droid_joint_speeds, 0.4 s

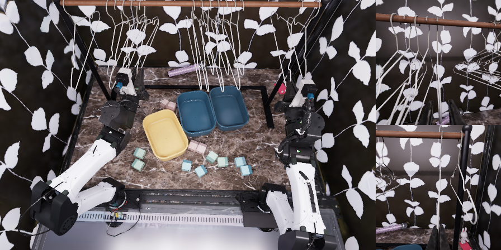R joints -7 43 39 15 -8 1, 314 -320 394, 98 1 19, 1 -100 0, 3. L joints -25 57 42 35 -15 5, 344 191 410, 94 -16 29, -17 -99 0, 20. Camera -170 9 961, 49 1 -87, 3 -100 0

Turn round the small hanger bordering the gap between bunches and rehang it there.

[0.00, -0.04, -0.05, 0.07, -0.03, 0.01, 1.00, 0.00, 0.00, 0.00, 0.00, 0.00, 0.00, 0.80]
